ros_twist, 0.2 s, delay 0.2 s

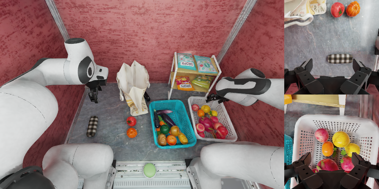R 384 -442 186, 20 11 -97, 2 -99 -11, 84. L 333 309 318, 1 -1 -100, -100 -2 -1, 85. Camera -115 71 870, 64 -2 -77, -1 -100 1

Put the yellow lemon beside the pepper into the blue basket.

right_twist: {linear: {x: 0.027, y: 0.022, z: -0.133}, angular: {x: 0.00, y: 0.01, z: 0.00}}
right_gripper: {position: 0.085}
left_twist: {linear: {x: 0.000, y: 0.000, z: 0.000}, angular: {x: 0.00, y: 0.00, z: 0.00}}
left_gripper: {position: 0.085}
